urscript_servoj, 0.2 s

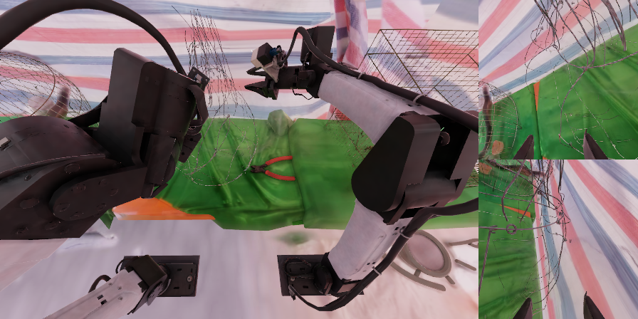R joints 6 118 103 -16 -57 -56, 519 -29 265, 37 89 -27, 84 -21 49, 41. L joints -36 66 71 -50 -41 11, 302 148 302, 83 21 -52, -17 -79 -59, 40. Camera 64 10 549, 51 -1 -86, -1 -100 1
servoj([0.1060, 2.0559, 1.8063, -0.2798, -0.9912, -0.9853]) # right
rq_move(142) # right
servoj([-0.6313, 1.1453, 1.2470, -0.8736, -0.7103, 0.1991]) # left
rq_move(143) # left

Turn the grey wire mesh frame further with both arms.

servoj([0.1084, 2.1105, 1.8177, -0.2910, -1.0014, -0.9132]) # right
rq_move(145) # right
servoj([-0.6314, 1.1620, 1.2259, -0.8848, -0.7233, 0.1651]) # left
rq_move(141) # left
